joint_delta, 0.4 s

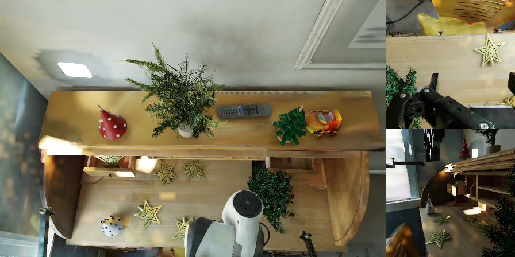R joints 3 -24 -4 -130 2 101 -9, 403 6 378, -11 5 -99, -15 99 6, 83. Camera 295 53 1413, 40 12 -91, 20 -98 -4

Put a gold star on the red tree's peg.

R508579522520568540615500
